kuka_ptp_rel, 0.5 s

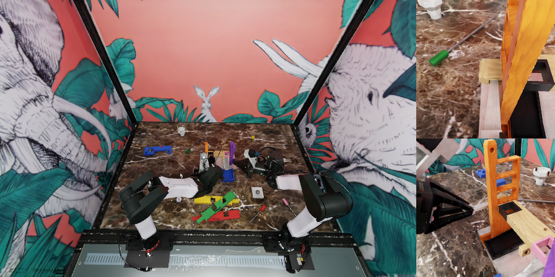R joints 12 95 31 44 -60 -12, 319 -91 141, 32 93 -16, 94 -34 -8, 0. L joints -52 97 46 8 -48 -36, 334 72 95, 88 7 -48, 8 -100 0, 15. Camera -129 56 874, 64 -1 -77, 1 -100 1

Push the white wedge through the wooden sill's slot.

L: PTP_REL {A1 1.84, A2 1.57, A3 1.75, A4 0.82, A5 1.39, A6 1.77}
L: GRIP(0.0)
